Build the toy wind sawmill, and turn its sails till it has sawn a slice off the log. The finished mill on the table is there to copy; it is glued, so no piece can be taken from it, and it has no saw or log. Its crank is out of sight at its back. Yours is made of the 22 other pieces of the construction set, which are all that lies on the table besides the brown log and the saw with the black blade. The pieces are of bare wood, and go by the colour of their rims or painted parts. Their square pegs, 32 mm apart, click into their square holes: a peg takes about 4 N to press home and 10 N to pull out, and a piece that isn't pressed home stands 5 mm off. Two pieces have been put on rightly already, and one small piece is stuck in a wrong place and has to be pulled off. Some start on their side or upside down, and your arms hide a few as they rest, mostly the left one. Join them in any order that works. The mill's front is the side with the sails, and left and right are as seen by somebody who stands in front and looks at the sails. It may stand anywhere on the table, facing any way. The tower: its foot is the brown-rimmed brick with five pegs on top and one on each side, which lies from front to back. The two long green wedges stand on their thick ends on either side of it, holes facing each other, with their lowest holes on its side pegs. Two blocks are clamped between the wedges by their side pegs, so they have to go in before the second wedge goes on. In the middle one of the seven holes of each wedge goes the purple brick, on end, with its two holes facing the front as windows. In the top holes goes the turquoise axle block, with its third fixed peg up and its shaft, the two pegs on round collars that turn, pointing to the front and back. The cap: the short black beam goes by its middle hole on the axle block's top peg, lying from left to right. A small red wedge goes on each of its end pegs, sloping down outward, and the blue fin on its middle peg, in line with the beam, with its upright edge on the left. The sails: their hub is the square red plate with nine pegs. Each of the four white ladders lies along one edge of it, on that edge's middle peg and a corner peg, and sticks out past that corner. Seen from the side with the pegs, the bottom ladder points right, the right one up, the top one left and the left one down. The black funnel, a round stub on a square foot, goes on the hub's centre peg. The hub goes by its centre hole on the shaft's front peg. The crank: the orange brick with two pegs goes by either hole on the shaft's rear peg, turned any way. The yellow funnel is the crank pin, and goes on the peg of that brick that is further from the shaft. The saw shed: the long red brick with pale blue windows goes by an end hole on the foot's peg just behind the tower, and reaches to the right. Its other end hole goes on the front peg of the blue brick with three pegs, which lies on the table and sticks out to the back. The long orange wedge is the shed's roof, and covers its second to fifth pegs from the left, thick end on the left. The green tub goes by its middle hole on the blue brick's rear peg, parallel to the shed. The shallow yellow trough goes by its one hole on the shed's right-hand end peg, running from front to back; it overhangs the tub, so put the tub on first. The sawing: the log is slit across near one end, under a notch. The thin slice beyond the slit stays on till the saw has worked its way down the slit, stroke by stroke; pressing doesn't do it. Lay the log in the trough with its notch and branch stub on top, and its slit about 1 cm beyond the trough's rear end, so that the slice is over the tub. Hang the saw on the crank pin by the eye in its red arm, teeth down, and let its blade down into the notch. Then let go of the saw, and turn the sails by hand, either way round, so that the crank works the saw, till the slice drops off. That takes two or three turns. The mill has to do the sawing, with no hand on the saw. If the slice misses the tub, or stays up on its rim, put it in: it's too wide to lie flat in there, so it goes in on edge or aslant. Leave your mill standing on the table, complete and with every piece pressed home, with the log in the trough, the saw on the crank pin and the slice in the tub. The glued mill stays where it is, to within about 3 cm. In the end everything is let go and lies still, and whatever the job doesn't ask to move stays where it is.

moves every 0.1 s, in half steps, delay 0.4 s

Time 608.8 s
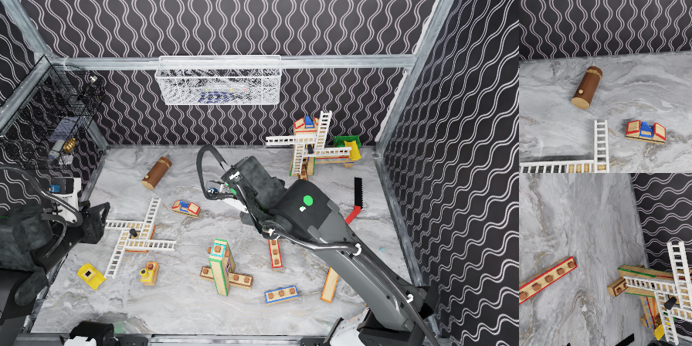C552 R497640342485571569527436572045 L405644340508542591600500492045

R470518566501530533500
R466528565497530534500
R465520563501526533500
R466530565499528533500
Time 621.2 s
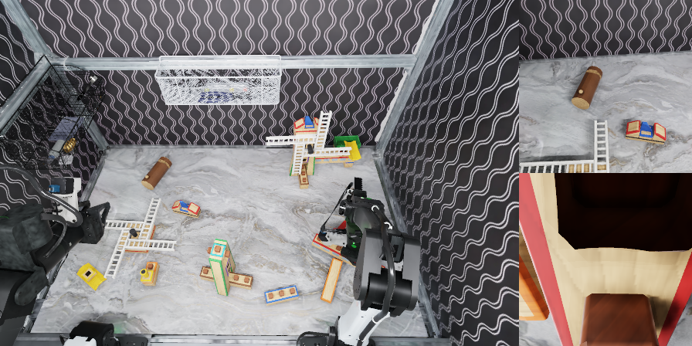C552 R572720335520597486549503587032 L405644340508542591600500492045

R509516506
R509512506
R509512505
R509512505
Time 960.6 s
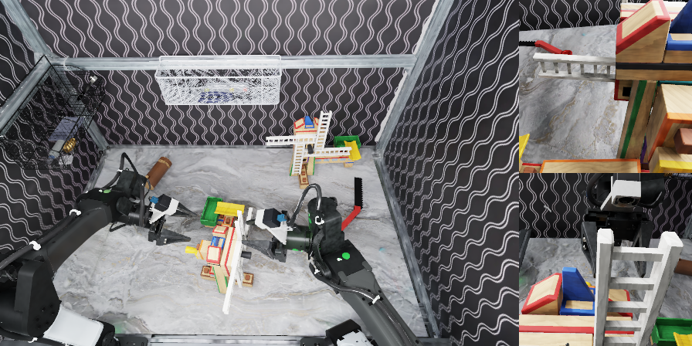C552 R490655325404518521519488597046 L452674342594533493492501400066

L471510602493466525500
L473508594496468524500
L468510597496466524500
L463510600496464522500
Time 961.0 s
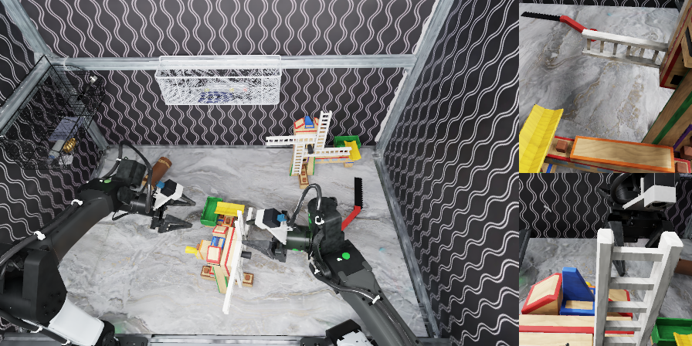C552 R490655325404518521519488597046 L451675352591542501503495400066

L464508594497466520500
L458512596497464520500
L455512598497462520500
L457510592499464518500
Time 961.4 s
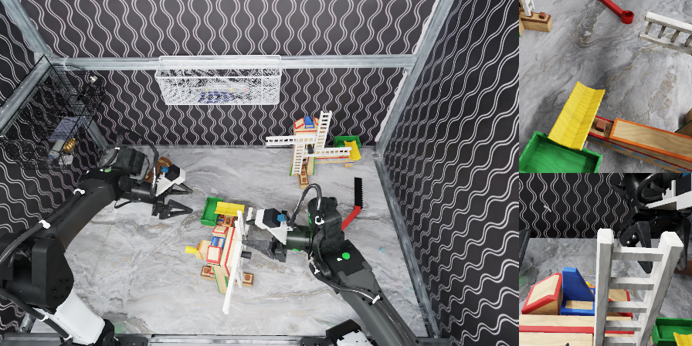C552 R490655325404518521519488597046 L448676363587549509516491402066

L450512592499462518500
L446514595499460520500
L449510590501464519500
L443516590501462519500
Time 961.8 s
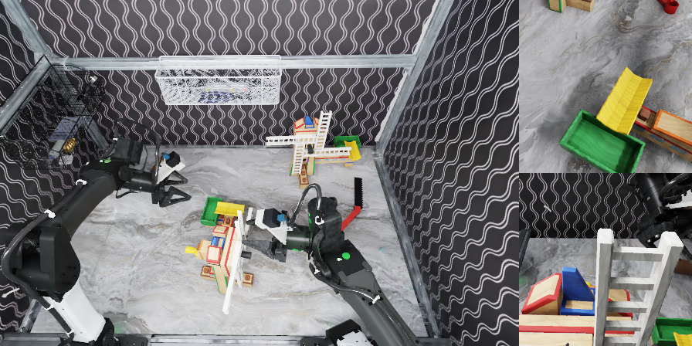C552 R490655325404518521519488597046 L443679376579557521534487407066

L437520587499460518500
L439518581502464517500
L431522581501464519500
L425528579501462521500
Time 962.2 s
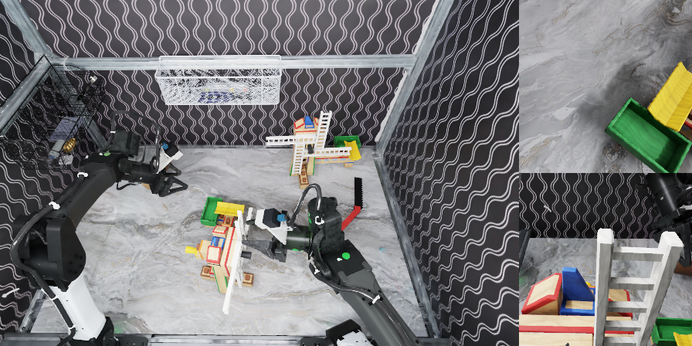C552 R490655325404518521519488597046 L437681386571564530549486414066

L428526576501464521500
L421534570499464520500
L416538565498466522500
L413538562498466522500
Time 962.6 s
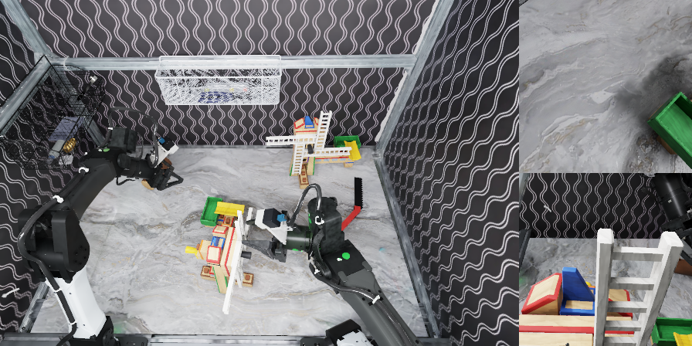C552 R490655325404518521519488597046 L430685394561570538563486423066

L410542559498466524500
L409542554498466524500
L410542550498466524500
L408542548498466524500
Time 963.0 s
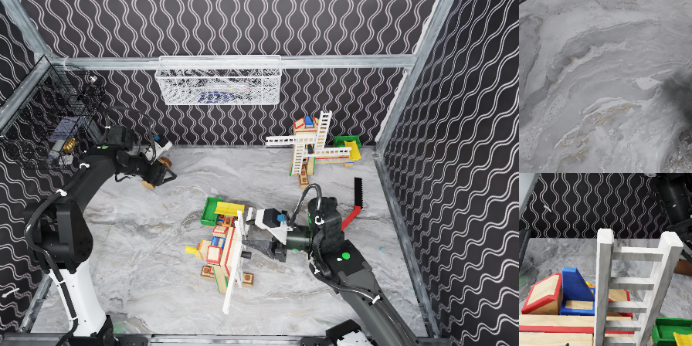C552 R490655325404518521519488597046 L422691401551575542573487433066

L413538547498468524500
L420532543500472523500
L431528540501476519500
L443526534502480517500
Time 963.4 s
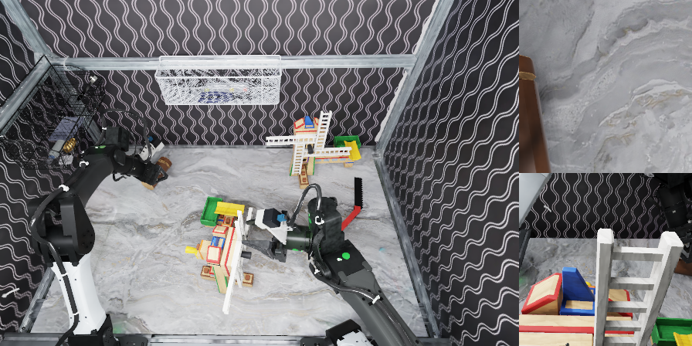C552 R490655325404518521519488597046 L410699406537582544584490447066

L451520537504484516500
L458514534505486514500
L466510534507490512500
L474508535507492512500
